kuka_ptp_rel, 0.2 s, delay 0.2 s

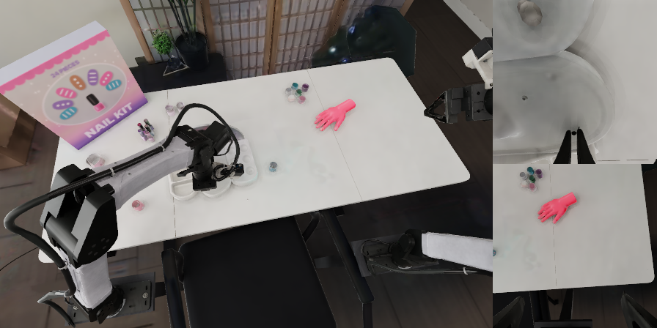R joints -14 76 100 -85 -6 -10, 269 -445 326, 49 0 -87, -2 -100 -1, 92. L joints -44 122 92 -62 0 46, 288 124 43, -1 1 -100, -100 0 1, 4. Camera 14 39 724, 43 -6 -90, -14 -99 0

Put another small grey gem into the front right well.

L: PTP_REL {A1 0.06, A2 -0.26, A3 1.95, A4 -2.34, A5 -0.07, A6 0.06}
L: GRIP(1.2)
